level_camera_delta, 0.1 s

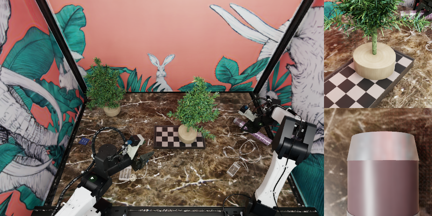R 470 850 558, -33 89 31, 74 3 67, 38. L -63 668 337, 76 25 60, 62 -1 -79, 61. Camera 880, 0 77 64, 100 0 0

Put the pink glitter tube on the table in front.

R494428482502496499489 L500500500500500500499
